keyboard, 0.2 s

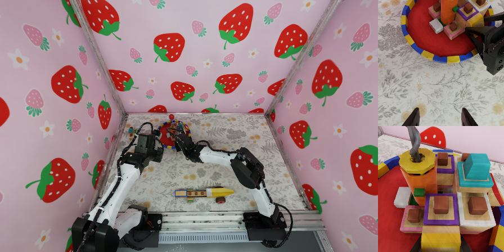R -44 785 540, -32 50 81, 92 -3 38, 31. L -153 711 409, 16 77 62, 97 0 -25, 43. Camera 904, 1 78 63, 100 -2 0

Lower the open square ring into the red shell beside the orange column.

R> a6 r2 s2 j1 x31
